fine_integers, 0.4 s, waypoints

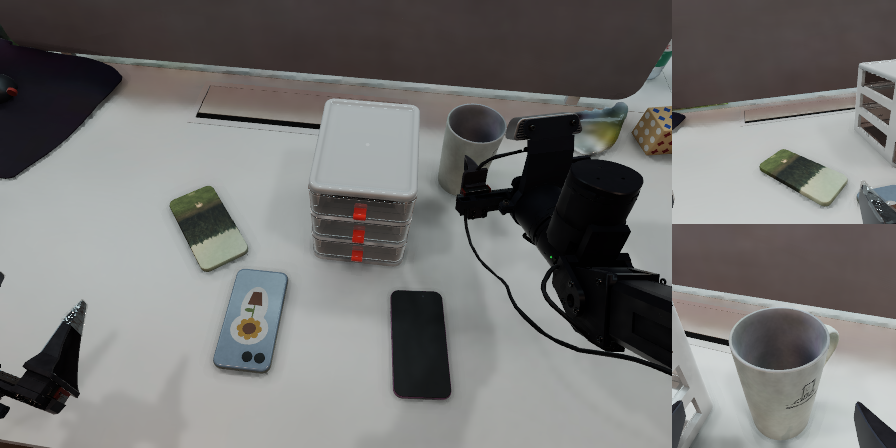R 532 -200 148, 93 29 -25, 29 -96 -1, 87. L 247 273 178, 98 -18 3, -18 -98 -4, 87. Camera 74 -48 601, 58 8 -81, 14 -99 0
53217,-20020,14804,-23183,-3424,-17980,8695,24719,27339,17789,21027,-2382,21852,8731

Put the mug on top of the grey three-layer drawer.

51430,-20962,12475,-22994,-3695,-17957,8780,24719,27347,17801,21025,-2378,21858,8731
